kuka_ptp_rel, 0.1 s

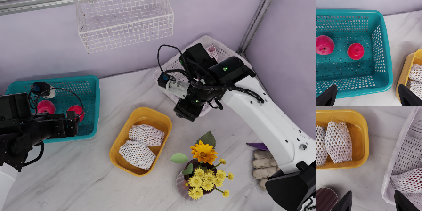R joints 18 119 122 -77 -7 -30, 432 -145 184, 23 20 -95, 74 -67 4, 64. L joints -6 105 96 -44 8 3, 474 229 201, 58 -22 -78, -24 -97 9, 94. Camera 155 13 759, 46 -12 -88, -25 -97 0

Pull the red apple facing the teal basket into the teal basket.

END
